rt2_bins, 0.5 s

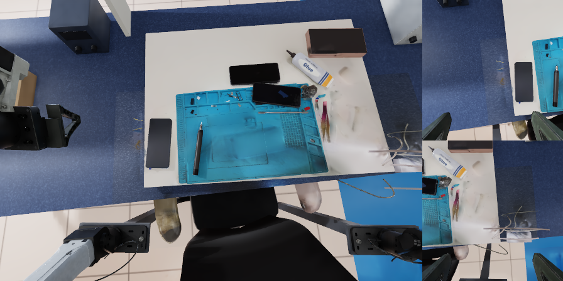R 280 -443 297, 45 2 -89, 1 -100 -1, 92. L 276 415 273, 46 -1 -89, -3 -100 0, 92. Camera 162 109 619, 21 1 -98, 1 -100 0

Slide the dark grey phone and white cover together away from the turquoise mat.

0 128 128 128 128 128 128 0 129 99 94 131 146 129 0
